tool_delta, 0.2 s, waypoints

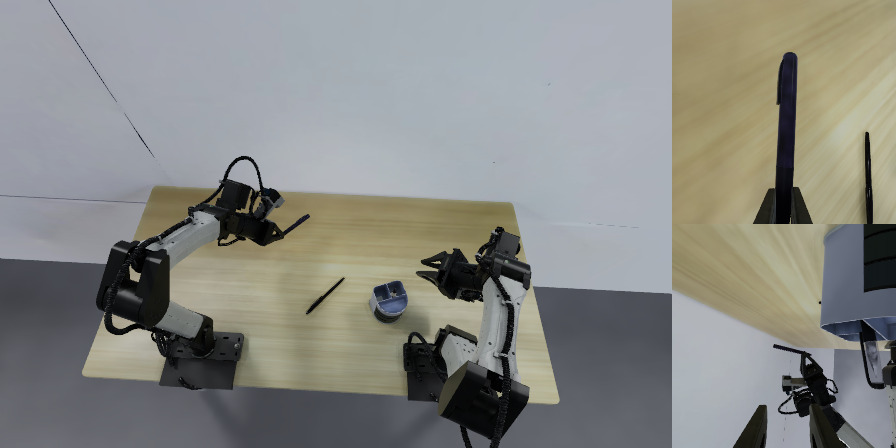R 220 803 342, -67 62 42, -46 10 -88, 28. L -153 881 478, 62 76 20, 70 -41 -58, 10. Camera 979, 1 86 50, 100 -1 0

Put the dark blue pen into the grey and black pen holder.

R500500500500500500500 L522541503491490468490
